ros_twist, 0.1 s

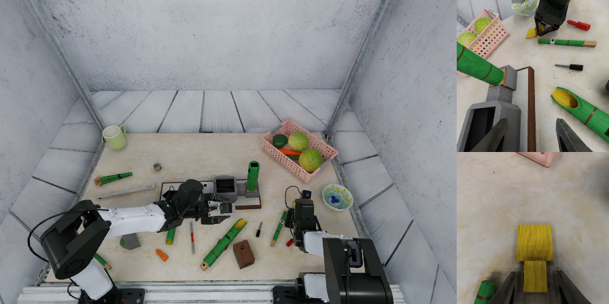R 288 -340 16, 68 -19 -71, -27 -96 0, 41. L 268 -59 109, 29 -80 -53, -89 -2 -45, 53. Camera -127 -64 881, 65 0 -76, -1 -100 0

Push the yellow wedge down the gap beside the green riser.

right_twist: {linear: {x: 0.004, y: 0.000, z: 0.004}, angular: {x: 0.00, y: 0.00, z: 0.00}}
right_gripper: {position: 0.040}
left_twist: {linear: {x: 0.000, y: 0.000, z: 0.000}, angular: {x: 0.00, y: 0.00, z: 0.00}}
left_gripper: {position: 0.052}
